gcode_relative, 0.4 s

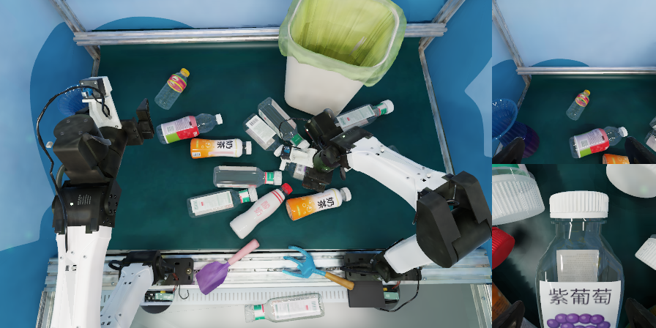R 269 -133 46, 4 16 -99, 95 -30 -1, 90. L 339 311 332, 93 2 -36, 2 -100 0, 89. Camera 24 55 878, 31 0 -95, -2 -100 -1

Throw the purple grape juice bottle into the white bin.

T1 G91 G1 X0.6 Y1.8 Z-11.4
T2 G91 G1 X0.0 Y0.0 Z0.0 A0.0 B0.0 C0.0 S89.6
